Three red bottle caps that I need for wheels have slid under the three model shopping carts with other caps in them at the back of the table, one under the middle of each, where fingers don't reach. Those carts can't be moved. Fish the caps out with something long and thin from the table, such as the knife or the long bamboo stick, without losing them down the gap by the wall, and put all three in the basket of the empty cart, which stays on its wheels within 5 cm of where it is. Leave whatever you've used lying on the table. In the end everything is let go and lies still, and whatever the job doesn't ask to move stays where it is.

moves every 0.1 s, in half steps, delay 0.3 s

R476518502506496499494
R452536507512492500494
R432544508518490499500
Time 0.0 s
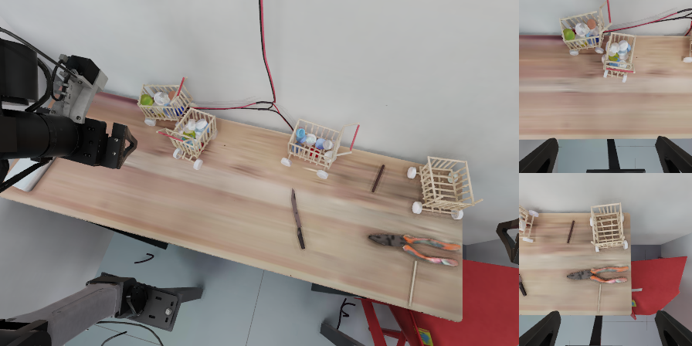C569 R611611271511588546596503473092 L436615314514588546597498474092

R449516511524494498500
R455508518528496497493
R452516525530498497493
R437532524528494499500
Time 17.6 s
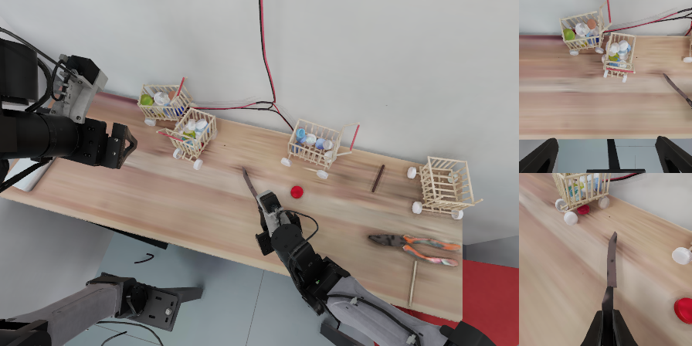C569 R505670297456553572587505549010 L436615314514588546597498474092

R479492506516474511491
R483492505516476511491
R485490505516478509491
R486484501514482510491
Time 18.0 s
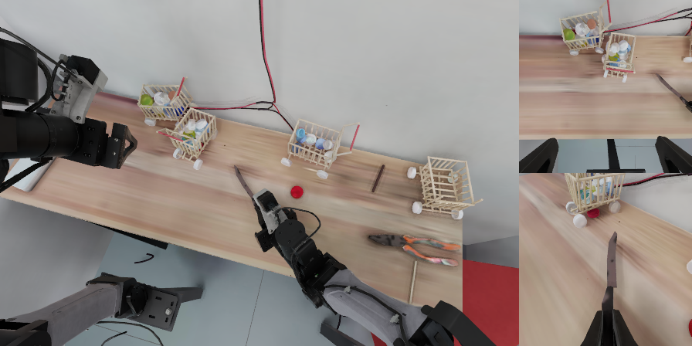C569 R502672299449549570583506556010 L436615314514588546597498474092

R489480498514484508491
R491478497512486508491
R493482497509488506491
R495484497509490506491
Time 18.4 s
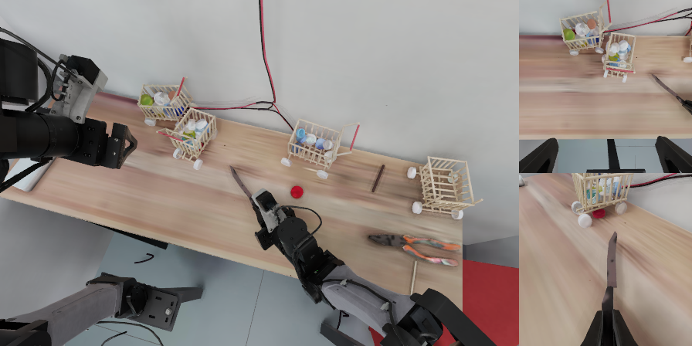C569 R501673300444547569580506560010 L436615314514588546597498474092

R497486496509492506491
R496488499507494505491
R496488501505496503491
R496492503
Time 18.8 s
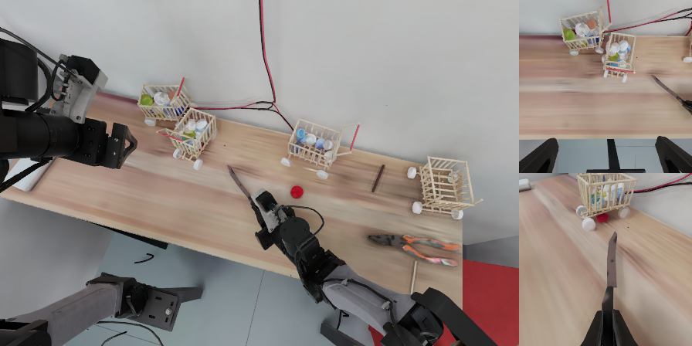C569 R501672300442545568577506563010 L436615314514588546597498474092

hold
hold
hold
hold
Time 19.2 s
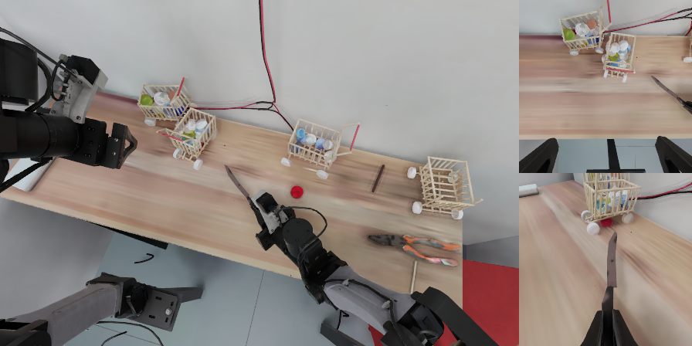C569 R500671300439542567576505565010 L436615314514588546597498474092

R501514508500498500491
R502526512500496500491
R501534514
R496528513500492500491
R490512512502492502491
R488502514505492503491
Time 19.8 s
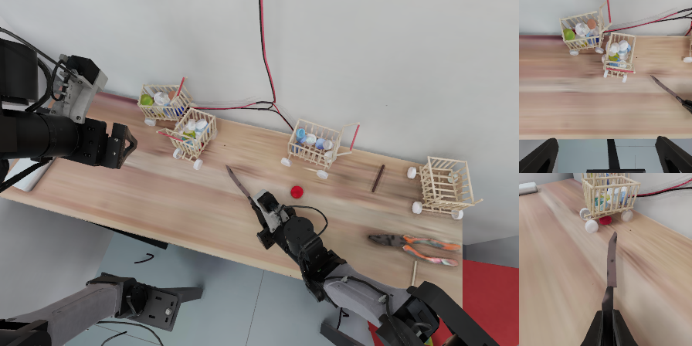C569 R501676301440544567576506565010 L436615314514588546597498474092

R487498517507494505491
R487498517507494505491
R487498517505494503491
R487494517505494503491
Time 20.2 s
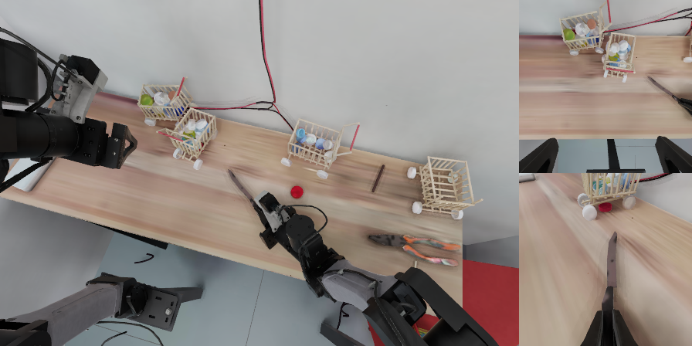C569 R502680302438545564574506567010 L436615314514588546597498474092

R486488515505496503491
R488488512505498503491
R490490510
R490490510
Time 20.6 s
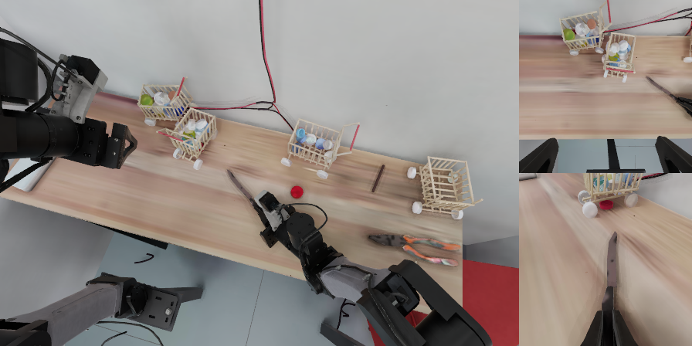C569 R501682303437545563573506569010 L436615314514588546597498474092

R490490510
R491490508
R493492505
R496498501
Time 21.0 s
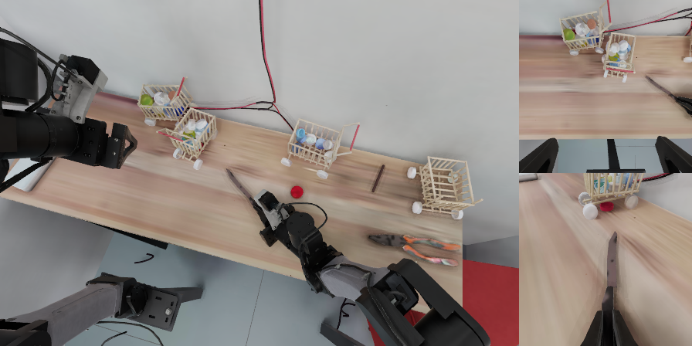C569 R501681303436544564572506569010 L436615314514588546597498474092

hold
hold
hold
hold
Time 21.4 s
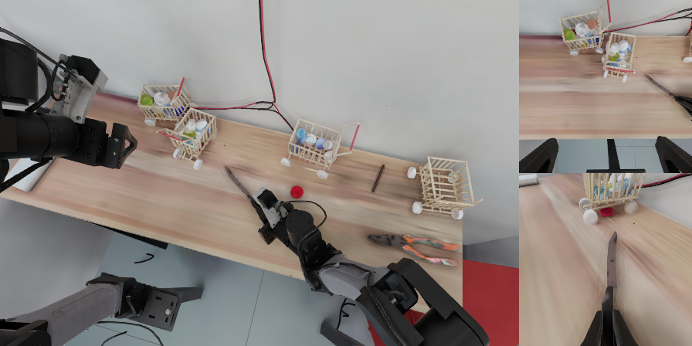C569 R500680304436543564572505569010 L436615314514588546597498474092

hold
R491500506
R484500515
R480500522
R480504522
R481512520495498497491
R480520516493498495491
R480524512491498494491
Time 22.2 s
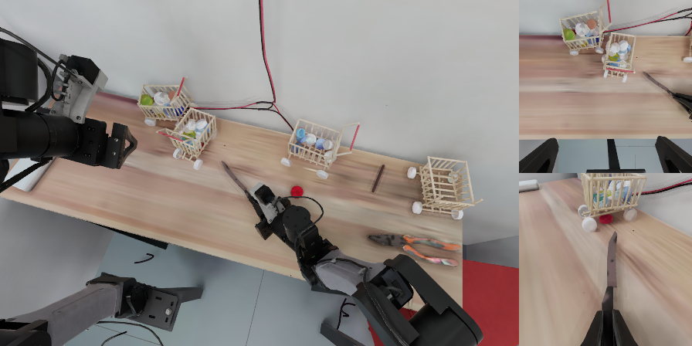C569 R497678308435539565572505569010 L436615314514588546597498474092

R479526510491498494491
R479524510491498494491
R477524508491498494491
R477524508491498494491
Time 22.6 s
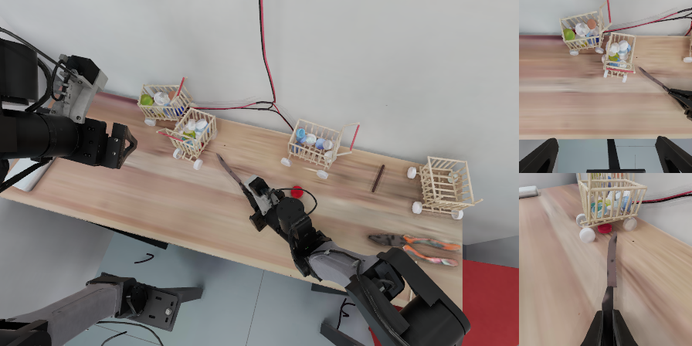C569 R494677312435538566572505569010 L436615314514588546597498474092

R475524509491498494491
R475526509491498494491
R477526510490498492491
R477526510490498492491
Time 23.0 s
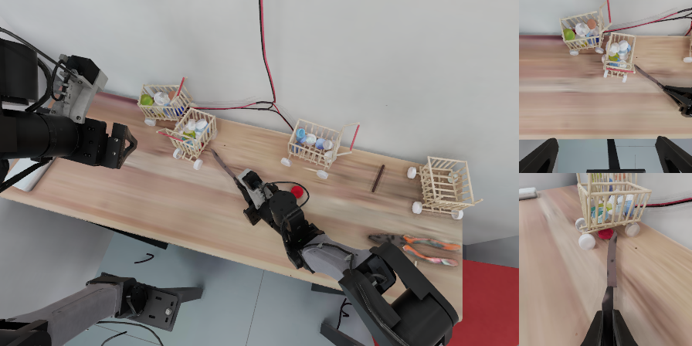C569 R490677316434537565572505570010 L436615314514588546597498474092

R477526510490498492491
R477526508490498492491
R477528508488498492491
R477528508488498492491
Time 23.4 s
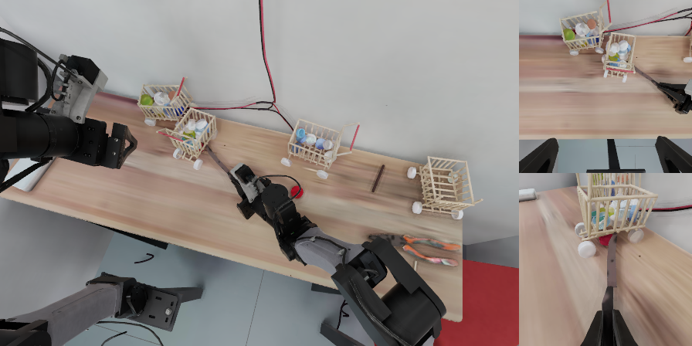C569 R485677320433537565571504570010 L436615314514588546597498474092

R477526508491498494491
R477528508491498494491
R477528508491498494491
R475526509488498492491
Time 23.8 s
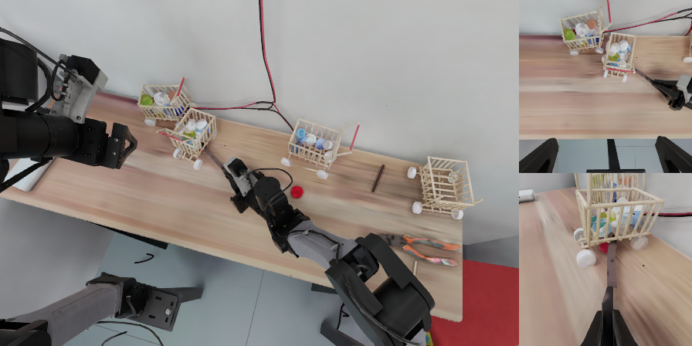C569 R481677324433538564570504571010 L436615314514588546597498474092

R475526509488498492491
R475526509491498494491
R477528506491498494491
R477528508492498491491
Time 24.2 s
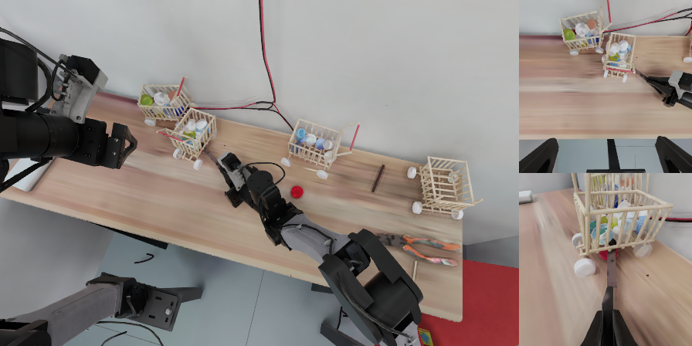C569 R478678327433538564570504571010 L436615314514588546597498474092

R475526509492496489491
R484522501485496484491
R495520493478498480491
R503518483473500476491
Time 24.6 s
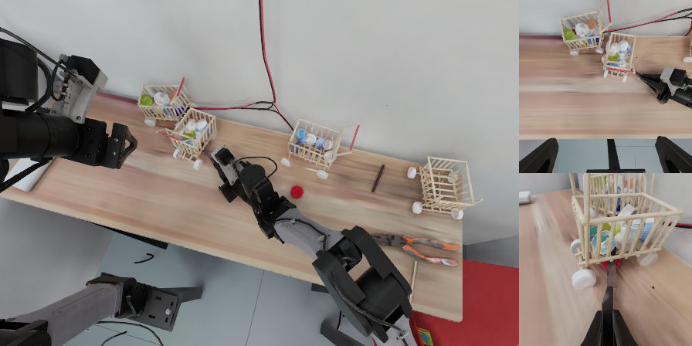C569 R473678331432538563569504572010 L436615314514588546597498474092

R509514480471500477491
R514506475471500477491
R516492475474500480491
R521488472474502480491
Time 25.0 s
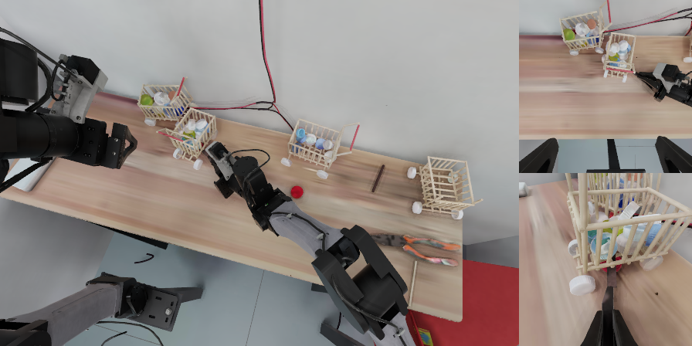C569 R472680332435547559569505572010 L436615314514588546597498474092

R527486467474502478491
R532482464471504477491
R536480461469504477491
R541480458467506477491
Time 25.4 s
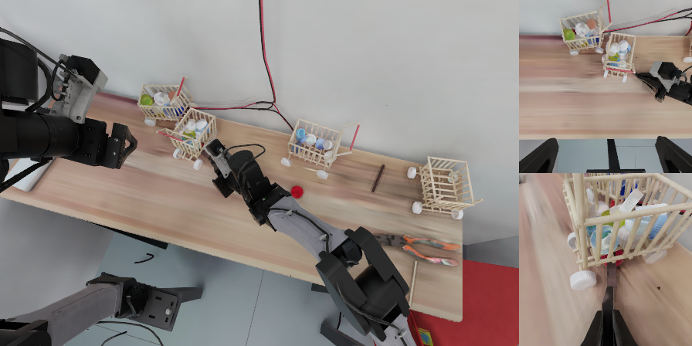C569 R473679332437554556569506572010 L436615314514588546597498474092

R545480455467508477491
R554482450470510479491
R561486442470512483491
R566488439473512485491
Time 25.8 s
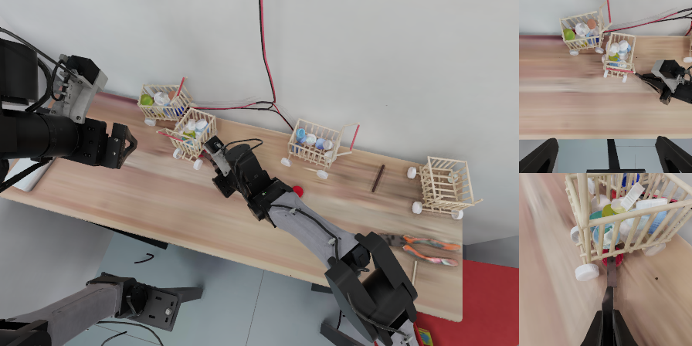C569 R474677329441562551569507572010 L436615314514588546597498474092

R569492435475512484491
R571496434479512485491
R575498434481514487491
R577502433481514487491
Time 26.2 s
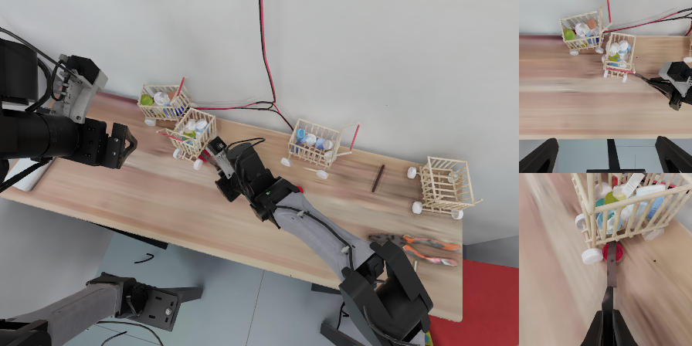C569 R479674323444569546570510570010 L436615314514588546597498474092

R578502437483516487491
R579504441483516487491
R581504441483518487491
R583504442484518489491
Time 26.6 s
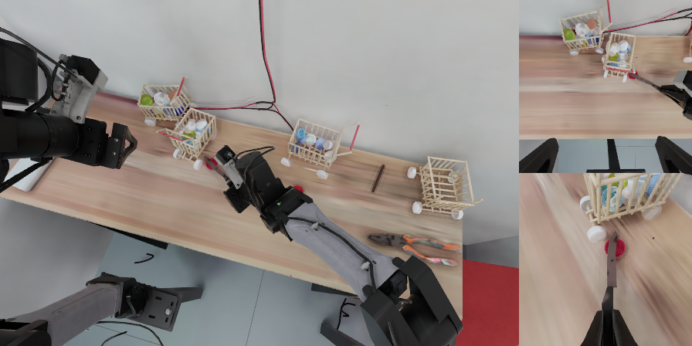C569 R485672315446572544571511569010 L436615314514588546597498474092

R585504440484518489491
R576490450490518492491
R564476460497516496491
R550470471504520499491
